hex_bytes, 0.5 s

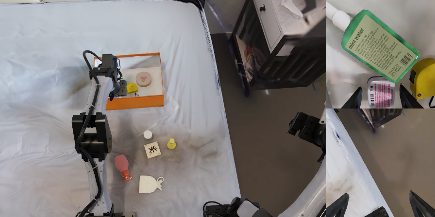R 423 638 201, 20 88 43, 90 0 -43, 92. L -207 935 469, 1 98 21, 100 -2 4, 53. Camera 954, 0 92 39, 100 0 0

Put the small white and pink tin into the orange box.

80080080080080080000089980642680886A7FD68D
